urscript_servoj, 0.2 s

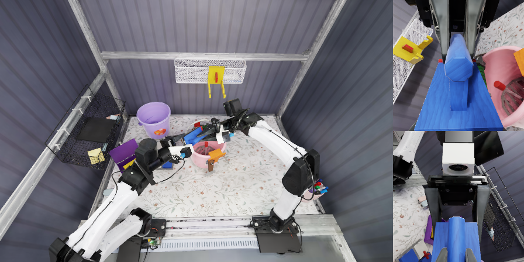R joints 31 102 97 -39 -78 -98, 266 41 352, -36 92 -13, 51 31 80, 16. L joints -29 48 44 -6 17 57, 266 109 326, 70 -70 -17, -52 -33 -79, 56. Camera -141 71 878, 64 -2 -76, -2 -100 1
servoj([0.5461, 1.7822, 1.6905, -0.6851, -1.3584, -1.7087]) # right
rq_move(212) # right
servoj([-0.4996, 0.8421, 0.7627, -0.0961, 0.2908, 0.9871]) # left
rq_move(102) # left

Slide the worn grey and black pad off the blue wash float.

servoj([0.5441, 1.7860, 1.6905, -0.6859, -1.3569, -1.7096]) # right
rq_move(255) # right
servoj([-0.4995, 0.8408, 0.7542, -0.0891, 0.2908, 0.9872]) # left
rq_move(214) # left
